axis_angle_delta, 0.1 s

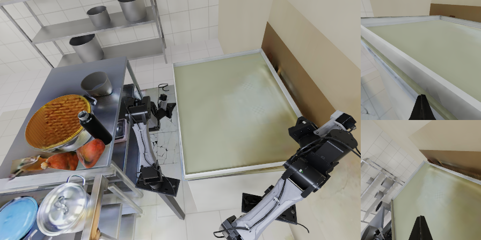R 215 -283 698, 98 3 -21, -12 -73 -67, 0. L 481 288 388, 86 -48 -19, -47 -88 8, 0. Camera -220 -49 1243, 55 25 -80, 24 -96 -14

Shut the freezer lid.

right position: 0.1 0.0 0.5; rotation: -0.52 -0.79 0.31 1.2
left position: -1.2 0.7 -0.9; rotation: -0.35 0.94 0.03 3.9
